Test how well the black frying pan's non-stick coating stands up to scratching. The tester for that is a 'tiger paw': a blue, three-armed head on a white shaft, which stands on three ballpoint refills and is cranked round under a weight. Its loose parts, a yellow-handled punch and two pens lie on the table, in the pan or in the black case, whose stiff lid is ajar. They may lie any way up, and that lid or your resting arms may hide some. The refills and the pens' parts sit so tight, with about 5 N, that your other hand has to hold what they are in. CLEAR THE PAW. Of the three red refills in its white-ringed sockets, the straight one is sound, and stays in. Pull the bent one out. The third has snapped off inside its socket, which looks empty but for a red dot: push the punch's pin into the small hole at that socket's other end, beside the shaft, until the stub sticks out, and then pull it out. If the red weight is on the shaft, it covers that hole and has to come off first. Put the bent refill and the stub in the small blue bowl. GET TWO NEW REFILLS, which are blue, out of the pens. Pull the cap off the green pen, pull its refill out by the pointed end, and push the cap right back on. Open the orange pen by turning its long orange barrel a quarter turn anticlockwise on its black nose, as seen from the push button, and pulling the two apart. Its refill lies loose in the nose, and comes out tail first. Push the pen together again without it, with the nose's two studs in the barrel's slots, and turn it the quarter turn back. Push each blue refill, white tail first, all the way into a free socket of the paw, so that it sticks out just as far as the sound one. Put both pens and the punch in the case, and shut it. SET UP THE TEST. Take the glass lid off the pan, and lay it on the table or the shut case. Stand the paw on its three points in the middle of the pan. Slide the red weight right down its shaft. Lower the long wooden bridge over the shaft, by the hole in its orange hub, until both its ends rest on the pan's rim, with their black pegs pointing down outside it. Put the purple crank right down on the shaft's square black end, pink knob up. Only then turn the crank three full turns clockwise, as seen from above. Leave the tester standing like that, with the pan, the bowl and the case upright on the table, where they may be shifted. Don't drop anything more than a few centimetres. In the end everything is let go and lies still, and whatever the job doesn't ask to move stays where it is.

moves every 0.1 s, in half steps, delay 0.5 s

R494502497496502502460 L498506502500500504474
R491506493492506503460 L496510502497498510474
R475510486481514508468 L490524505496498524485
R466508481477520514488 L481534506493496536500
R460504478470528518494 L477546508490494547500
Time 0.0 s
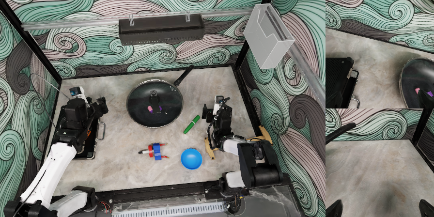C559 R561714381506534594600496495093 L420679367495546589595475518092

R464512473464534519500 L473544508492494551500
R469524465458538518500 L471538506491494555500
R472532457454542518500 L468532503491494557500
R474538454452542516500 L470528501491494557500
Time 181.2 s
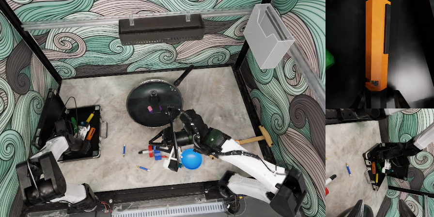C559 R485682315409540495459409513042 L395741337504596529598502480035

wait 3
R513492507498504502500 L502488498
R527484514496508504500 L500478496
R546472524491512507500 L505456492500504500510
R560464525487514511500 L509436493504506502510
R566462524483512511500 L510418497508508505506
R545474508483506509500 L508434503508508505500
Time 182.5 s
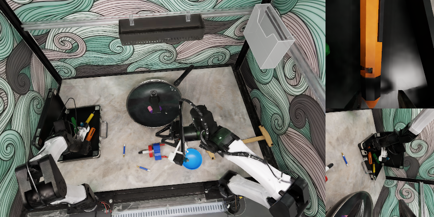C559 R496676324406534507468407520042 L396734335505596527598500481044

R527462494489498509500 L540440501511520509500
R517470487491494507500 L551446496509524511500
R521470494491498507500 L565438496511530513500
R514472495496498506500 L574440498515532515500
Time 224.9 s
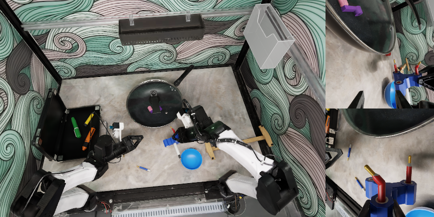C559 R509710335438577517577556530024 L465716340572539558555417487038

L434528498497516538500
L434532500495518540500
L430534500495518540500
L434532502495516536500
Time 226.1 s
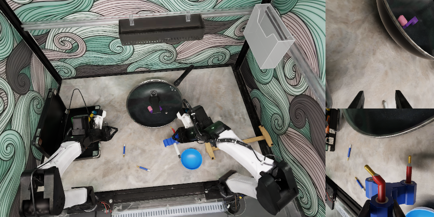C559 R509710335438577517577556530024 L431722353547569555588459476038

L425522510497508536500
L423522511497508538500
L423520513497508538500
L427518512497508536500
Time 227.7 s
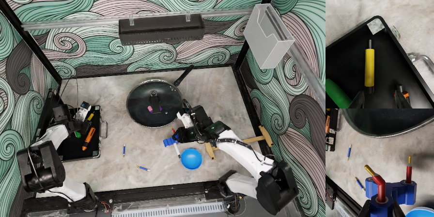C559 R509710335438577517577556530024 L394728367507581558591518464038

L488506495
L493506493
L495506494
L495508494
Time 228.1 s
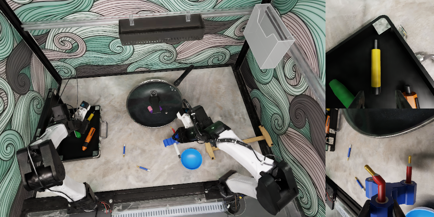C559 R509710335438577517577556530024 L391728368505581558591521463038

L495508492494496499500
L497506492
L499506492
L501504494
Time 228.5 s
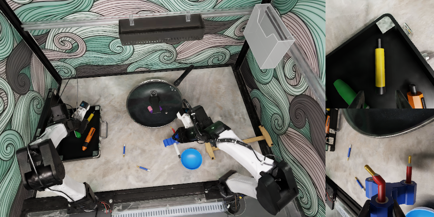C559 R509710335438577517577556530024 L391728368503581558590523463038

L503504494
L502502496
L502502496
hold
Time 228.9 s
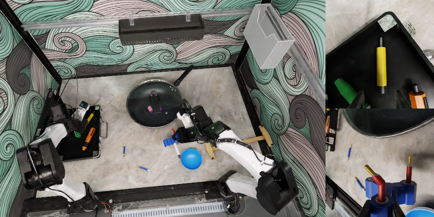C559 R509710335438577517577556530024 L390729368502582557590523463038

hold
hold
L501508506
L501514510502502498500
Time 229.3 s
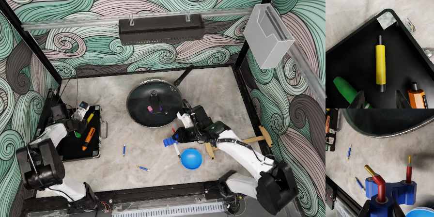C559 R509710335438577517577556530024 L390729367503583556590522463038

L502528520
L504532526506502499500
L503530530508502499500
L502520528510502501500
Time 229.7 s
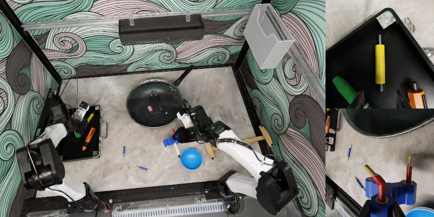C559 R509710335438577517577556530024 L390729367503583556590522463038

L504516524508502501500
L506514521508504501500
L508514519506504499500
L508514519506504499500
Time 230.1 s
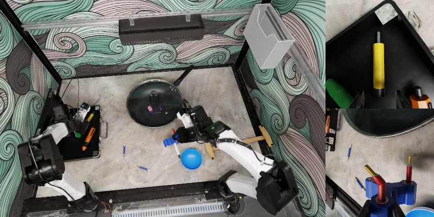C559 R509710335438577517577556530024 L389735369503584555591520464038

L508514519506504499500
L509508517506504499500
L511504515506504499500
L511506515
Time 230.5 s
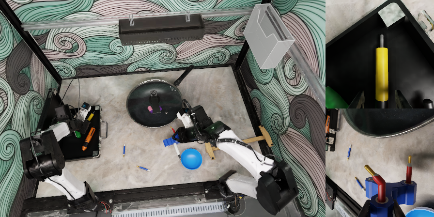C559 R509710335438577517577556530024 L389738371503583556591521464038

L511506513
L511506509
L512506505
L510506503
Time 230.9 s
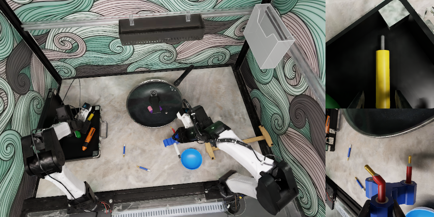C559 R509710335438577517577556530024 L389739373503582557591522464037

L510506503
L512506503
L510506503
L510506501
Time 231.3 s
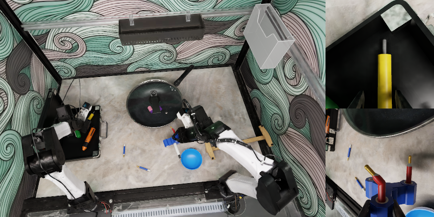C559 R509710335438577517577556530024 L389739374503581558591522465037

L506506497
L506506497
L504506494
L504506494
L504506494
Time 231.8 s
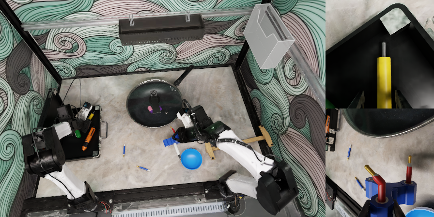C559 R509710335438577517577556530024 L389739375503581559591523464037

L504506494
L503506494
L503506494
L503506494
L503506494
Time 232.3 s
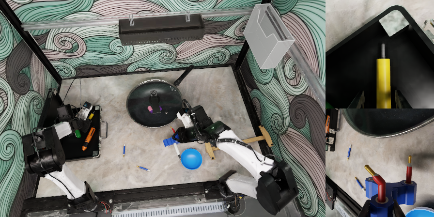C559 R509710335438577517577556530024 L390739375504580559591522464037

L503506494
L503504494
L503506494
L503506494
L503504494
L503504494
L502504496
L502504496498500500463
L502504496498500500463
L496500500500498502484
L494500499500498502485
L494500499500498502485
L494500499
L494500499
L494500499
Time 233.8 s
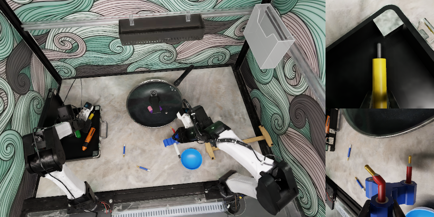C559 R509710335438577517577556530024 L391740374505581559590521463016

L494500499
L494500499
L494500499
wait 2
R490496497498506500490 L500488500
R482492496496510500490 L500476500
R460482495492522501490 L498446500
R442472497492532503490 L498416502
R447468506494532505490 L497410506
R442460515495540510490 L506392504508500499490
R436458519493548511490 L512376503512500497490
R444462519495544510490 L512386505514500497490
R444460517495540512490 L527392494515500491490
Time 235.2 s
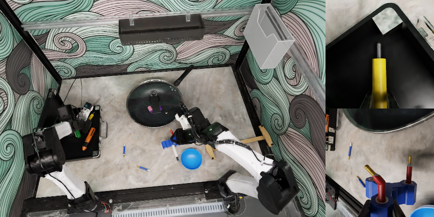C559 R504710332440578516579556524024 L391739372505584555591519462016

R452462522495542514490 L542408480511502487490
R446460519497544516490 L557412465510502481490
R456466518499534514490 L548426476512502483490
R458464520499534516490 L551436468508502481490
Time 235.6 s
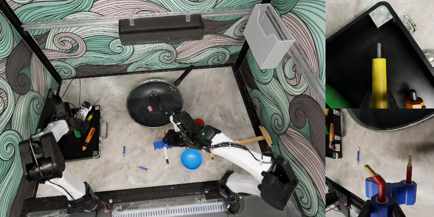C559 R494706329440577520580560509024 L392729368506586551591516463016

R458462522498534518490 L555440465506502480490
R448458518498536520490 L566436452504502478490
R454460516500530518490 L555434467508502481490
R454460518500530520490 L555436465506502480490
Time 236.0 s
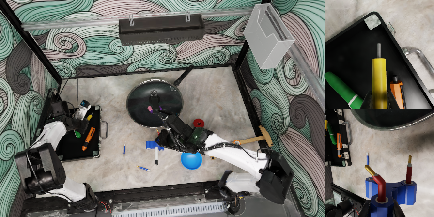C559 R488704329440576526578563495024 L397722361510586550592511463016

R454460520498532522490 L558440459504500478490
R446458515498534524490 L567438448502500476490
R454460516500530520490 L556440461504500480490
R456458518500530522490 L556442459502500480490
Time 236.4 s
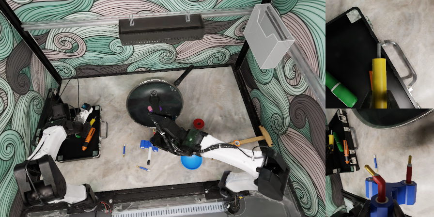C559 R482702328439574529574566485024 L404718354515587546593504462016

R458458520498530524490 L558444455500500480490
R454456518498530526490 L565438445500500478490
R460460517500526522490 L554440458504500480490
R468462517502522518490 L554444456500498480490
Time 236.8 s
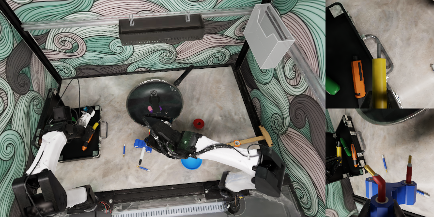C559 R476700327438571533566570474024 L412714345522588542593494463016

R474464520503520516490 L558446451498498480490
R474466520503518514490 L567438444496498480490
R476468518505516514490 L554438458502498482490
R481470516505512512490 L552438458500496482490
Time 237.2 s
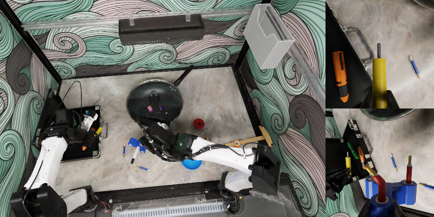C559 R472698327436568536559573466024 L418710337527589538592488464016

R485472517507510511490 L554434458500496482490
R487474517507510509490 L565428449500496480490
R489476515507508507490 L551432462504496482490
R489476515507508507490 L552434458500494482490
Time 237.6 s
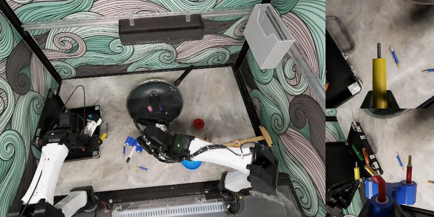C559 R470697327436566538554575462024 L426707328532590530591480465016

R489478513505506506490 L552436458498492482490
R491482509506506504490 L554436456499494484490
R496490506 L545438464501492484490
L534444473503490486490
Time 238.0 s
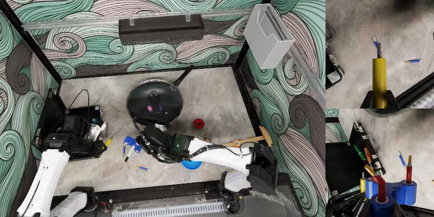C559 R469696327435565540552576461024 L434702318536590523590473467016

L530450480503490486490
L525452486507492489490
L522458500511494489490
L521464510513494489490
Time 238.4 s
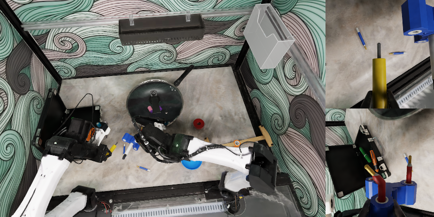C559 R468693329435562543549578462024 L441698311539590517589467469016

L521468518515494489490
L522470522517496489490
L524474526517498491490
L524478528517498491490
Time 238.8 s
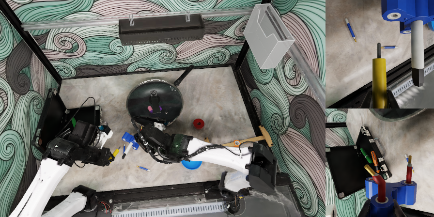C559 R468693329435562544549578462024 L444697307540591514589465472016

L520478526515498491490
L516476521515498489490
L513474517515498489490
L513474515515500491490
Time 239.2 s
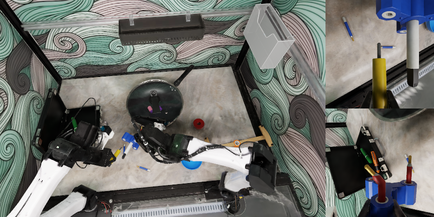C559 R468693329435562544549578462024 L445697307540591514590465474016

L511476515515500491490
L511474515515500491490
L511476513513500491490
L507480509511500493490
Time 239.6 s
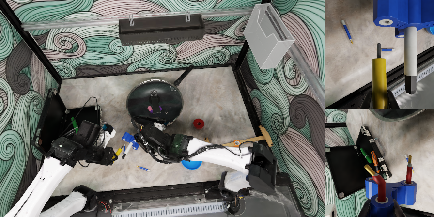C559 R468693329435562544549578462024 L446697309540591515590465474016

L505484506506500495490
L506488504
L504490502
L504492500
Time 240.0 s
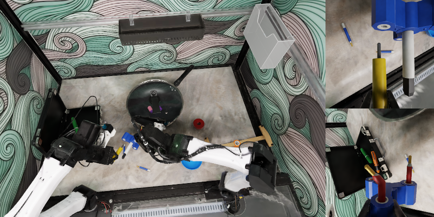C559 R468693329435562544549578462024 L447696310541589518590464473016

L504496500
hold
hold
hold
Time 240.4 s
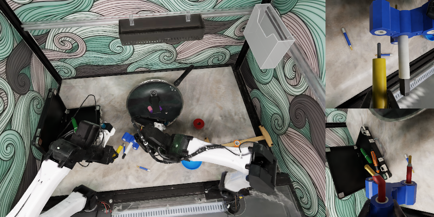C559 R468693329435562544549578462024 L447695310542588521589464473016

L500498502
L502498504
L501498506
L501500508
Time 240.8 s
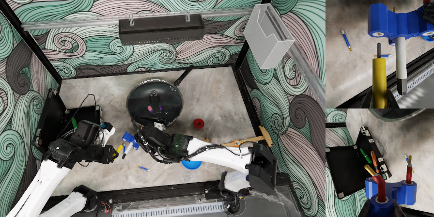C559 R468693329435562544549578462024 L448694311543588521589463472016

L501500508
L501500506
L499502506
L500502504
L499502506
L501502506
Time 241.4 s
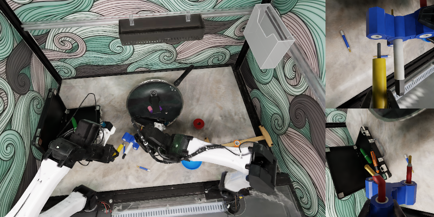C559 R468693329435562544549578462024 L448693311543588521589463472016

L501504508
L501504510
L501504510
L501504510
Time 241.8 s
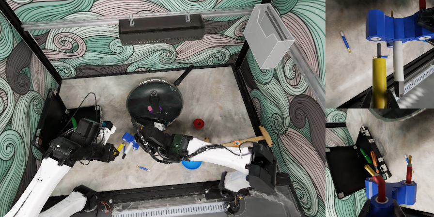C559 R468693329435562544549578462024 L449693312544588521588463472016

L501504508
L501502508
L499502508
L499502508
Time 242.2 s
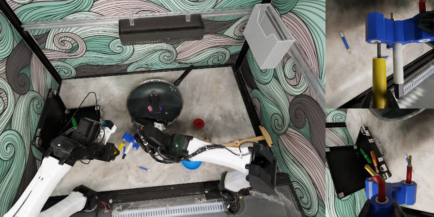C559 R468693329435562544549578462024 L449693313543588520589463472016

L499502508
L499502506
L499500506
L499500506
L500500504
hold
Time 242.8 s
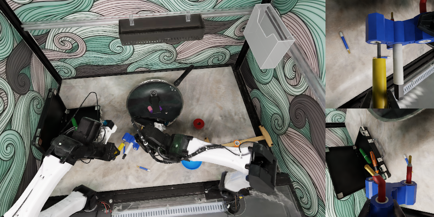C559 R468694329436563544550578462024 L449694313543588519588462473016

hold
hold
L499500506
L499500508
L501502512504500500490
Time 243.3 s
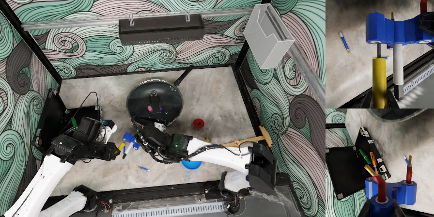C559 R468694329436563544550578462024 L449694313543588519588462472016

L501504514504500498490
R491494487498492504490 L504502524508500499490
R484490477496488506490 L507500535510500497490
R477488466495484508490 L509498541512498497490
R470486455495480510490 L510496545514498495490
R464482449493476511490 L510492547516496495490
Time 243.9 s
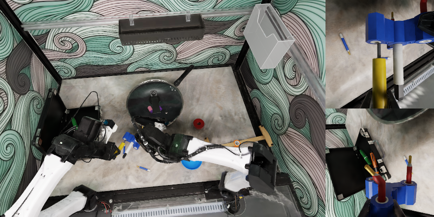C559 R468694330436563545549578461024 L449694314544588520588463471016

R461480442493474513490 L512490551518496496490
R457478438491472513490 L511488553518496496490
R453476434491470515490 L513486557521496494490
R450474429490466517490 L513484559523496494490
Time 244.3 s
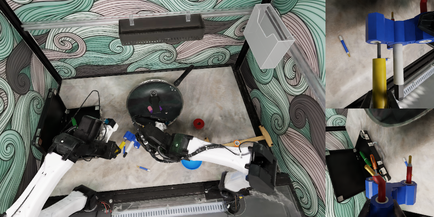C559 R469694331438563546550578461024 L450694315544588519588462470016

R446470423490464517490 L515480563525494492490
R446468423490464519490 L515480563527494492490
R446468423490464519490 L515478563527494492490
R446468423490464519490 L515478563527494492490
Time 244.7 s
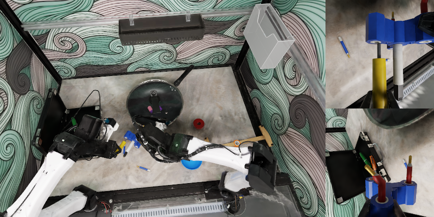C559 R469694331438563547550577461024 L450695315544588519588462470016

R446468423490464519490 L515480563527494492490
R446468423490464519490 L515478563527494492490
R446468423490464519490 L515478563527494492490
R446468423490464519490 L515480563527494492490
R446468423490464519490 L515478563527494492490
R446468423490464519490 L515478563527494492490
R452470430490468517490 L513480557525496494490
R455474438491470515490 L511482553523496494490
R468480455493478511490 L509486539516496495490
R477484468495484510490 L508490527512498497490
R480486474495488508490 L506492523510498497490
R482488478497490508490 L501494512508498499490
R485490483497492508490 L498494502506498501490
R487490487497492506490 L496496496504498500490
R487490487497492506490 L496496496
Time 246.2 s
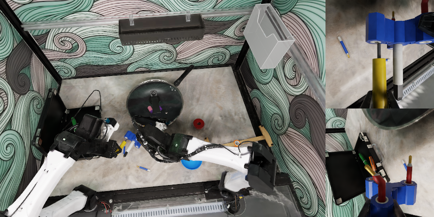C559 R470695331439564547550577461024 L450695316544588518587462470016

R489492485497492506490 L493496491
R491494485498492504490 L491498487
R491496485496494504490 L490498481
R493498485496494502490 L488498479
R495498488498494502490 L488502477498496500490
R497500490 L488504477
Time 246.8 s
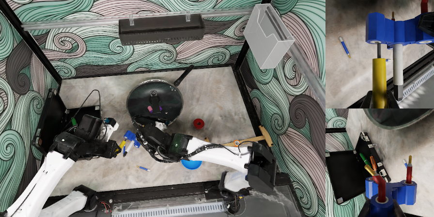C559 R469694331438563547549578461024 L450694315544588520588463470016

R501500492 L490508479
R503502494 L492512481494498501490
R504502498 L493512485494498501490
R504502498 L493514487494498501490
